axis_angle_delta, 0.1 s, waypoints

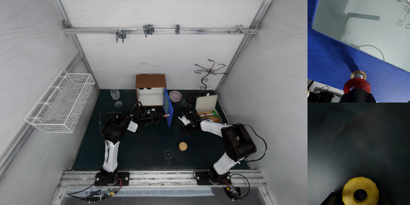R 331 -183 14, 34 22 -91, 54 -84 0, 56. L 369 -9 133, 16 -99 0, 42 6 91, 24. Camera -130 65 883, 64 -1 -77, -1 -100 1

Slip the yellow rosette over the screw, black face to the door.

right position: 0.3 0.0 -0.4; rotation: 0.19 -0.15 -0.97 0.5; gripper: 5.8
left position: 0.2 -0.6 0.0; rotation: -0.22 -0.61 -0.76 0.7; gripper: 0.0
